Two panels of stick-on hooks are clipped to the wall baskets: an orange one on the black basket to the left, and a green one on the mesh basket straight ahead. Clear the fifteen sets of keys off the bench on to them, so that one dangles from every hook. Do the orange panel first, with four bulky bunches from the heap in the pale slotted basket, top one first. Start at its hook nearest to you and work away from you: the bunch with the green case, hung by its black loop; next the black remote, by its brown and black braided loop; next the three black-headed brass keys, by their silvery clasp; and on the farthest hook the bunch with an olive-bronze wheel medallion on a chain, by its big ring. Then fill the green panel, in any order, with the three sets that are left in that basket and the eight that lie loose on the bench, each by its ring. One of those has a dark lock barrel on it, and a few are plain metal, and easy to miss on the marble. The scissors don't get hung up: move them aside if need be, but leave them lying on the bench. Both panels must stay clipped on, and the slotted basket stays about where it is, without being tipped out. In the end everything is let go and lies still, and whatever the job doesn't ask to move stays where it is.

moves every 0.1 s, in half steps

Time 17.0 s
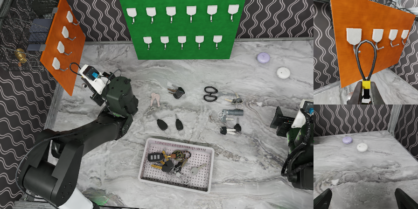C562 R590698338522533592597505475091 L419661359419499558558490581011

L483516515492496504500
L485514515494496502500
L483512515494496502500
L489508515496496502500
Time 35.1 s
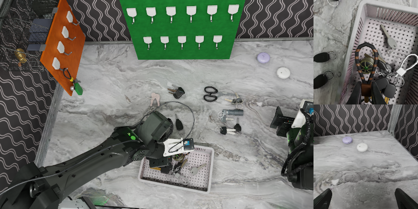C562 R590698338522533592597505475091 L490701305544589512508509401014

L512416501521500479500
L508450501513500487500
L508470501509502491500
L510484501506502496500
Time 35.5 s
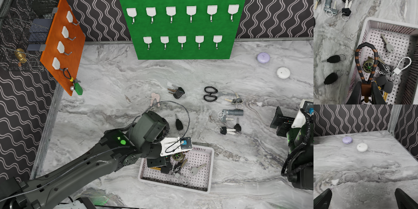C562 R590698338522533592597505475091 L490694305549586517509514401014

L510486501506502496500
L510486503506502496500
L510486503506502496500
L510486503506502494500
L510486503506502494500
L512486503506502494500
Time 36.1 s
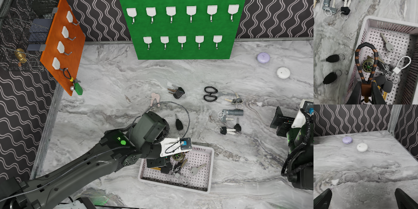C562 R590698338522533592597505475091 L489695304548586516509514401014

L512484505506502494500
L512482505506502494500
L512482505506502494500
L512482505506502494500
L512482505506502494500
L512482505506502494500
L512482505506502494500
L512482505506502494500
L512484505506502494500
L510486505506500496500
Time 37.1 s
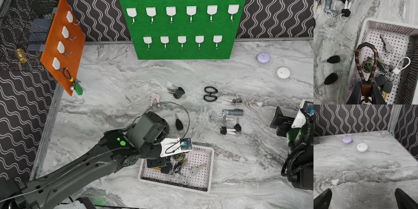C562 R590698338522533592597505475091 L490694304549585517508515401014

L508490505
L506492506
L504494508
L504494508
L504494508
L502494506
L488482527500474504500
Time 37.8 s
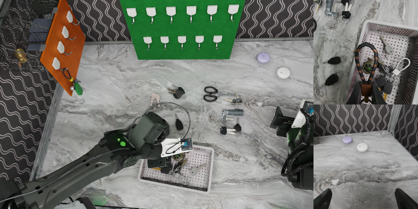C562 R590698338522533592597505475091 L491693305550585518509516402014

L473468546497450508500
L458456561495430512500
L446460565493420516500
L432472564491412521500
